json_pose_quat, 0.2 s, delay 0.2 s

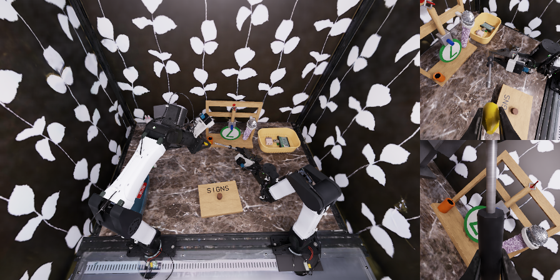R 391 -113 163, 91 42 5, 23 -60 77, 22. L 317 74 320, 31 -70 -64, -87 -49 11, 20. Camera -131 74 873, 64 -2 -77, -1 -100 1
{"right": {"position": [0.391, -0.113, 0.163], "rotation": [0.159, 0.545, 0.419, 0.709], "gripper": 0.022}, "left": {"position": [0.317, 0.074, 0.320], "rotation": [0.257, 0.794, -0.437, 0.336], "gripper": 0.020}}

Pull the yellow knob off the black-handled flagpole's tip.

{"right": {"rotation": [0.158, 0.544, 0.420, 0.709], "gripper": 0.009}, "left": {"position": [0.319, 0.076, 0.325], "rotation": [0.264, 0.795, -0.429, 0.337], "gripper": 0.013}}
